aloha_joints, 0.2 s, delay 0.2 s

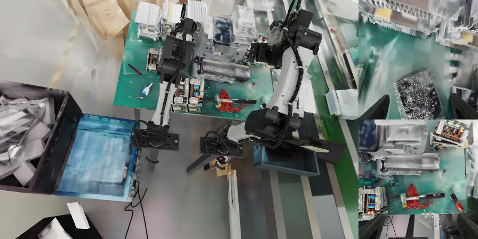R joints -14 78 99 -83 -5 -12, 280 -208 313, 48 -3 -87, -1 -100 2, 94. L joints -10 116 80 -22 -4 -25, 493 85 59, 53 -1 -84, 23 -96 16, 82. Camera -263 169 875, 40 -12 -91, 6 -99 16
[-0.170, 2.023, 1.399, -0.385, -0.077, -0.428, 0.87, -0.240, 1.353, 1.728, -1.446, -0.088, -0.209, 1.00]

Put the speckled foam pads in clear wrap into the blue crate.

[-0.170, 2.047, 1.378, -0.349, -0.077, -0.430, 0.88, -0.240, 1.353, 1.728, -1.446, -0.088, -0.209, 1.00]
